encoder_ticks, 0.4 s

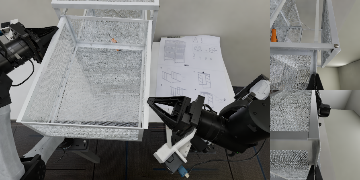R joints 128 53 80 -22 62 -96, -14 -53 508, 40 92 4, -4 -2 100, 3. L joints 8 49 89 -44 44 -88, 205 220 509, 81 -59 -5, 5 -3 100, 3. Camera -166 -11 828, 50 -1 -87, 2 -100 2
3507,2655,2956,1800,2752,953,3,2136,2603,3062,1543,2548,1051,3

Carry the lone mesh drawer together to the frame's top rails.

3453,2641,2965,1769,2692,963,0,2133,2611,3048,1563,2544,1043,0
